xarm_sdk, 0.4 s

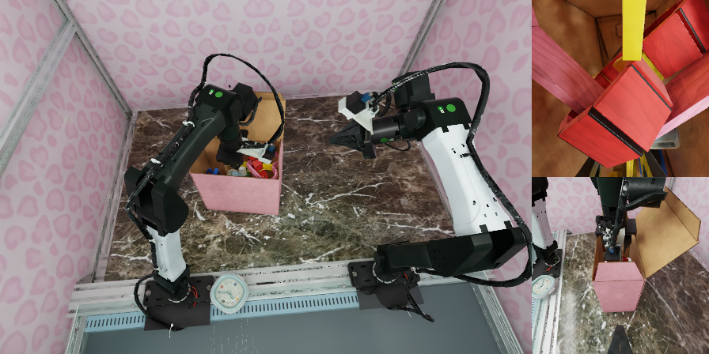R 244 -143 342, 21 86 -46, 97 -24 0, 0. L 302 102 205, 6 -3 -100, -96 27 -6, 31. Camera -164 39 869, 52 -2 -85, -8 -100 -3
right.set_servo_cartesian([243.5, -143.3, 341.8, 179.9, -62.4, 76.3])
right.set_gripper_position(0)
left.set_servo_cartesian([301.6, 101.7, 204.8, -176.4, -0.7, -105.8])
left.set_gripper_position(293)

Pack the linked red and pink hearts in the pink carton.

right.set_servo_cartesian([243.7, -143.3, 341.8, 180.0, -62.5, 76.2])
left.set_servo_cartesian([294.7, 95.2, 213.8, -176.1, -3.6, -105.8])
left.set_gripper_position(0)
